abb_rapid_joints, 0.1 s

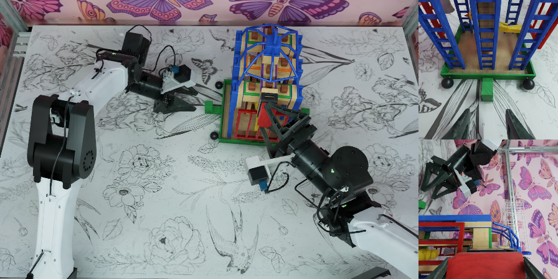R joints 22 75 21 55 -18 -90, 330 -112 222, 76 65 0, 1 -1 100, 76. L joints -13 143 111 -43 59 74, 467 47 54, -7 -86 -50, -100 8 -1, 43. Camera 3 2 866, 40 0 -92, 0 -100 0
T_ROB_R: MoveAbsJ [22.3,75.2,20.6,54.7,-17.7,-89.9], vmax, fine, tool0;
T_ROB_R: g_MoveTo 75.9;
T_ROB_L: MoveAbsJ [-12.9,143.2,111.2,-43.2,59.0,73.7], vmax, fine, tool0;
T_ROB_L: g_MoveTo 42.5;

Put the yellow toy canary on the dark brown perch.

T_ROB_R: MoveAbsJ [22.2,75.9,20.2,56.5,-18.3,-91.0], vmax, fine, tool0;
T_ROB_R: g_MoveTo 92.4;
T_ROB_L: g_MoveTo 43.9;
